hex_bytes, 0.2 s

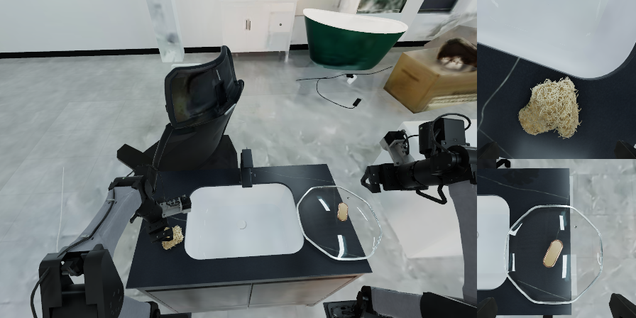R 393 495 359, -4 87 50, 100 1 7, 92. L -243 700 321, 18 98 5, 39 -2 -92, 92. Camera 808, 0 75 66, 100 0 0

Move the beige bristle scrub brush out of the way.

8008008008008008000007F37EE83A81680F809000
